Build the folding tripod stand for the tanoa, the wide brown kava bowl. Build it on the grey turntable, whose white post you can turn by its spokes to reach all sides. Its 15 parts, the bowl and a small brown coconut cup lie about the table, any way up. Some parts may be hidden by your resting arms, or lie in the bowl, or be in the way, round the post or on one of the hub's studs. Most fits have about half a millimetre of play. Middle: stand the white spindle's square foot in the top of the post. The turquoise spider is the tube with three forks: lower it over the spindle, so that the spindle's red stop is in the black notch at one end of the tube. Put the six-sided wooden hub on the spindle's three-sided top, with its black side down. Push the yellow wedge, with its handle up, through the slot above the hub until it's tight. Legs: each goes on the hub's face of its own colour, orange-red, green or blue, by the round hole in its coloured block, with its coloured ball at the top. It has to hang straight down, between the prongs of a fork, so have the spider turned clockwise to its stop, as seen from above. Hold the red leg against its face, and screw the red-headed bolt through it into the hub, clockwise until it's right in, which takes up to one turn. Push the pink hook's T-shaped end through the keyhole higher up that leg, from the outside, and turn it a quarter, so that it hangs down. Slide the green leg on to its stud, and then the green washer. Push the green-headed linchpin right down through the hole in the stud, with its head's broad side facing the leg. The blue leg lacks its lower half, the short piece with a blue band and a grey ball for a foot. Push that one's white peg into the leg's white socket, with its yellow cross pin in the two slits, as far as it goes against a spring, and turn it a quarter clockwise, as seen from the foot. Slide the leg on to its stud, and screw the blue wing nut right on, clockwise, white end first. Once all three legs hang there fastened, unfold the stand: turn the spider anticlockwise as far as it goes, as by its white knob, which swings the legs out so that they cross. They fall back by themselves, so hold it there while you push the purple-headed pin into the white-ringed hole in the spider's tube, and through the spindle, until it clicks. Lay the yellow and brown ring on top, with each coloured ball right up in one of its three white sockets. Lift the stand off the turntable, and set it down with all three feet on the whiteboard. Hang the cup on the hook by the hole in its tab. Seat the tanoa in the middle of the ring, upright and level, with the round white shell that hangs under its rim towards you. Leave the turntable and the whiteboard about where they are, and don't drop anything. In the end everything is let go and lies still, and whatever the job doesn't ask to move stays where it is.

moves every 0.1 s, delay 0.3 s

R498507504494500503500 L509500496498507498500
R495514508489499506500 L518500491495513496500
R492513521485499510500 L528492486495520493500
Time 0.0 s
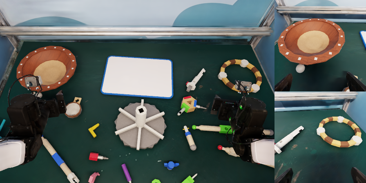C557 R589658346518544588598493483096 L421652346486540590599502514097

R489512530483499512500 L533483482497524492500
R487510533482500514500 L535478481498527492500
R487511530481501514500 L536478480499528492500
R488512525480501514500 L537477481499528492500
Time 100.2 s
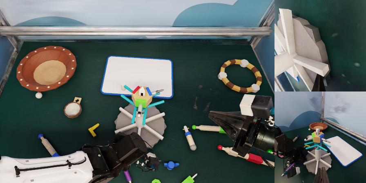C557 R546608304418520554554495584000 L496670308524577559471564429000

L505503494499489502500
L510503493499480502500
L513503492498475503500
L517502493498473503500
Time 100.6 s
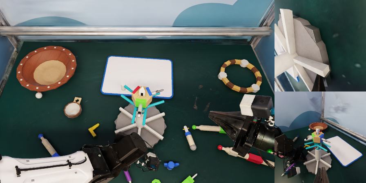C557 R546608304418520554554495584000 L497670309523577560472564428000

L523501495498474500500
L526501497498477498500
L523501498498480497500
L522500499499483496500
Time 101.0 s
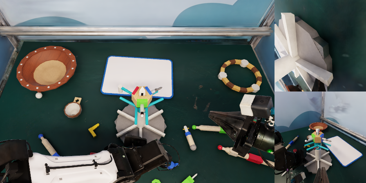C557 R546608304418520554554495584000 L502670309507576564485564425000

L519500498499487496500
L518500499499491495500
L518500499499493495500
L520500500500495494500
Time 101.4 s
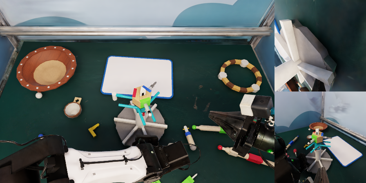C557 R546608304418520554554495584000 L508670310493576565499565424000

L522500501500495493500
L523500501500496493500
L525500502500496493500
L524500501500497493500
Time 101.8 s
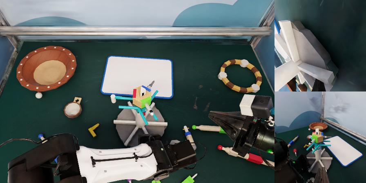C557 R546608304418520554555495584000 L509670310488576563504564423000

L521500500500498493500
L518500499500499493500
L518500498500499493500
L518500499500500493500
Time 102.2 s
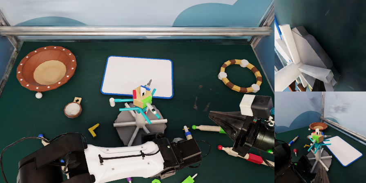C557 R546608304418520554555495584000 L511670311486576563506564424000

L518500499500500493500
L516500499500500493500
L514499499501500494500
L512499499501501495500
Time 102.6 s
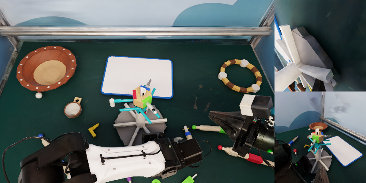C557 R546608304418520554554495584000 L512670311485576563508564424000

L508499500500501497500
L504499500
hold
L498499501
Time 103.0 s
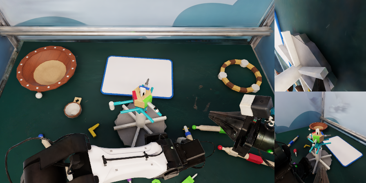C557 R546608304418520554554495584000 L515670311489576563510564424000

L497500501
L497499501
L498500501
L498500501
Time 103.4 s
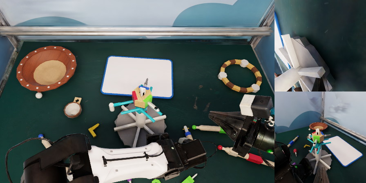C557 R546608304418520554554495584000 L516670310490577563511564424000

L498500501
L498500501
L498500501
L498500500
L495491496500499502500
L491482493499499503500
L488473491499499504500
L485465489500498505500
L480453486501499506500
L474441483502499506500
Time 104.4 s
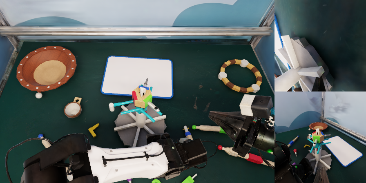C557 R546608304418520554554495584000 L517670310491578562511562422000

L461437484501498507500
L450437487501497508500
L437441490499497509500
L429445491498497511500
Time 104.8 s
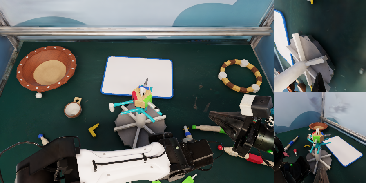C557 R546608304418520554554495584000 L517660307492579561510562422000

L438463492498497511500
L432469494495497512500
L426473494493497513500
L422473496492497512536
